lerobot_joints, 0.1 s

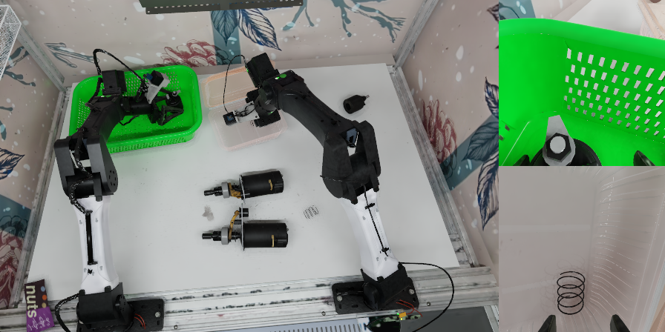R joints 25 139 125 -50 -1 -86, 524 -64 62, 36 19 -91, 86 31 41, 39. L joints 3 155 129 -28 59 47, 607 187 40, 33 -84 -43, -92 -39 6, 76. Camera -43 -7 847, 45 -3 -89, -8 -100 -1
{"right_j1.pos": 24.7, "right_j2.pos": 139.4, "right_j3.pos": 124.7, "right_j4.pos": -50.2, "right_j5.pos": -0.7, "right_j6.pos": -85.8, "right_grip.pos": 42, "left_j1.pos": 2.6, "left_j2.pos": 155.4, "left_j3.pos": 128.8, "left_j4.pos": -27.7, "left_j5.pos": 58.9, "left_j6.pos": 47.2, "left_grip.pos": 81}

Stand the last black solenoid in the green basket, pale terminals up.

{"right_j1.pos": 25.0, "right_j2.pos": 133.4, "right_j3.pos": 121.1, "right_j4.pos": -48.1, "right_j5.pos": 1.3, "right_j6.pos": -77.2, "right_grip.pos": 43, "left_j1.pos": 4.1, "left_j2.pos": 150.2, "left_j3.pos": 130.4, "left_j4.pos": -34.2, "left_j5.pos": 58.4, "left_j6.pos": 48.5, "left_grip.pos": 81}
